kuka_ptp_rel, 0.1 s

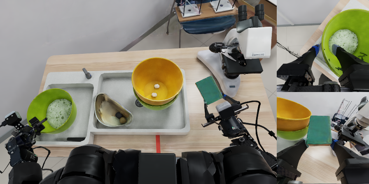R joints -34 59 -13 105 31 -15 29, 279 -210 204, 94 28 -21, 34 -89 30, 55. L joints 21 -57 -22 58 -68 -3 24, 198 551 131, 56 39 -73, 61 -79 4, 38. Camera -4 10 864, 43 9 -90, 2 -100 -9

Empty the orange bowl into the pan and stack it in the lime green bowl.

R: GRIP(13.4)
L: PTP_REL {A1 0.69, A2 -0.35, A3 -0.70, A4 2.99, A5 -0.14, A6 1.08, A7 0.53}
L: GRIP(39.0)
